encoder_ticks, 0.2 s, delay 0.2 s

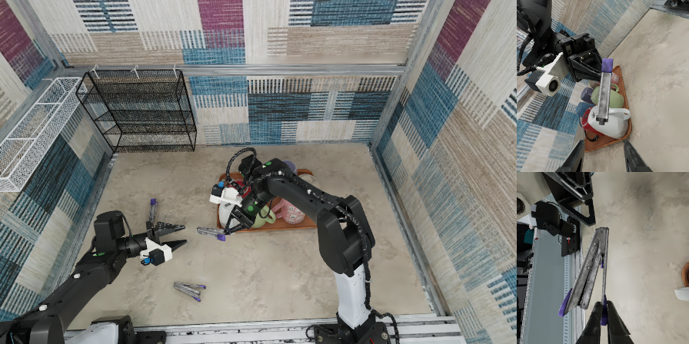R joints 34 113 96 -66 -50 -31, 257 27 164, -38 68 -63, 79 -12 -60, 6. L joints 3 64 25 2 69 89, 246 157 166, 32 -92 -21, -61 -3 -79, 39. Camera -123 -58 883, 64 -1 -77, -3 -100 -2
2437,3336,3143,1295,1480,1694,6,2077,2772,2328,2074,2834,3064,39

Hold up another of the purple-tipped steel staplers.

2437,3336,3143,1296,1480,1694,0,2078,2772,2331,2107,2839,3067,40
